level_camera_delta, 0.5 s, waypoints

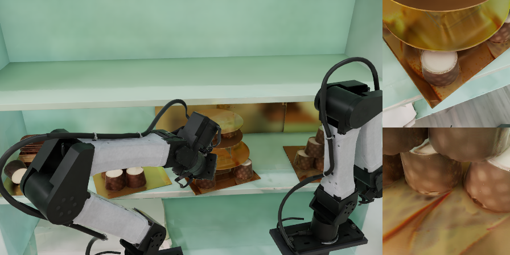R 453 662 886, -7 52 85, 100 2 7, 90. L 26 552 791, 21 66 73, 96 0 -28, 0. Camera 680, 0 48 88, 100 0 0

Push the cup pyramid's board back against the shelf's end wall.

R499509497496501499502 L500500500501500499500
